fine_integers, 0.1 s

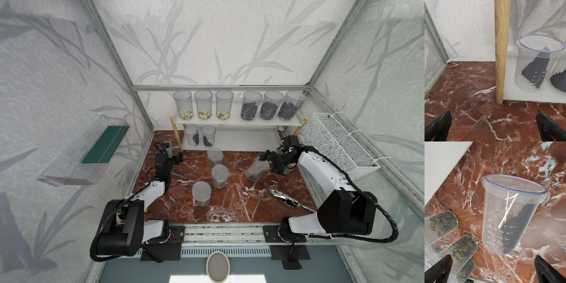R 319 -254 142, 27 39 -88, -49 -73 -48, 92. L 402 300 170, 97 4 -26, 4 -100 0, 93. Camera -53 61 802, 64 0 -77, -1 -100 0
31915,-25442,14235,-25468,7710,-1990,9243,40178,29954,17033,-24725,-439,-18989,9311

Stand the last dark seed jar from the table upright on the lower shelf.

31881,-27010,12543,-25546,10126,-526,9359,40179,29954,17034,-24718,-441,-19001,9358
